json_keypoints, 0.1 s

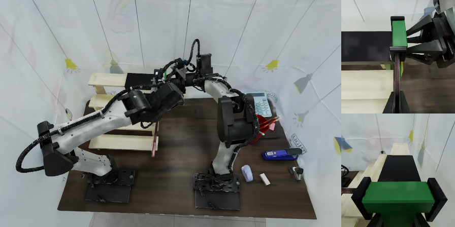R 363 15 237, -3 99 -15, 100 3 0, 34. L 259 25 271, 79 -1 -62, -1 -100 0, 6. Camera -166 -42 855, 51 3 -86, 6 -100 0
{"right": {"points": [366.9, -103.8, 255.3, 336.3, 13.9, 237.4, 390.2, 15.6, 237.6]}, "left": {"points": [164.9, 25.8, 345.0, 259.2, 11.7, 271.1, 259.5, 37.4, 271.0]}}

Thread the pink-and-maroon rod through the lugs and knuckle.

{"right": {"points": [366.7, -103.8, 255.1, 353.0, 14.4, 237.3, 373.0, 15.1, 237.4]}, "left": {"points": [167.7, 22.2, 344.1, 262.7, 11.3, 270.9, 262.9, 31.3, 270.9]}}
